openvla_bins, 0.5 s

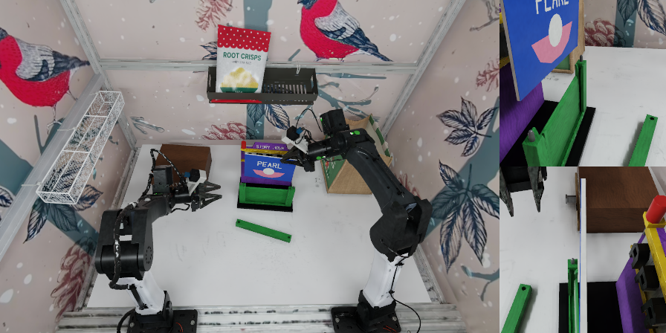R 112 -22 839, -85 23 48, 12 -80 59, 4. L -110 86 878, 97 -6 23, 19 77 -61, 34. Camera 919, 2 -63 -78

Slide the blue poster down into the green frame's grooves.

127 122 136 126 125 128 0 128 128 128 127 129 128 96
